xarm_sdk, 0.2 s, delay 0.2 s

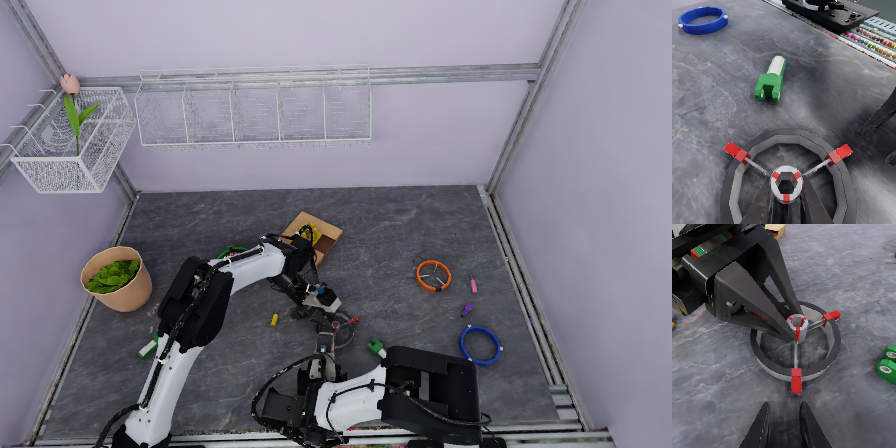R 199 -42 32, 85 -10 -52, -12 -99 0, 22. L 281 -57 28, -51 -68 -52, -80 61 -1, 20. Camera -106 -60 888, 63 -1 -78, -2 -100 -1
right.set_servo_cartesian([199.0, -42.1, 32.4, -179.7, -59.0, -7.3])
right.set_gripper_position(199)
left.set_servo_cartesian([281.1, -56.6, 28.1, -178.8, -58.8, -128.4])
left.set_gripper_position(185)

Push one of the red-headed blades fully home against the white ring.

right.set_servo_cartesian([212.9, -52.3, 21.3, -180.6, -59.3, -7.7])
right.set_gripper_position(202)
left.set_servo_cartesian([281.1, -56.6, 28.2, -178.6, -58.9, -128.5])
left.set_gripper_position(0)
